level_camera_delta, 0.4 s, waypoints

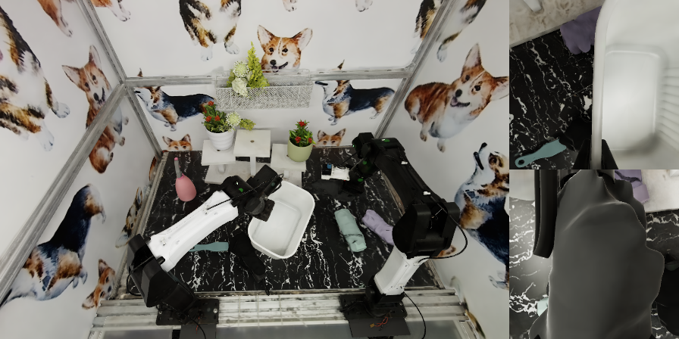R 302 695 478, -31 95 6, 22 2 97, 48. L 4 658 385, 15 90 40, 89 5 -45, 6. Camera 885, -2 76 64, 100 2 0

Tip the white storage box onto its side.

R458508495500500500494 L405414529542506533494
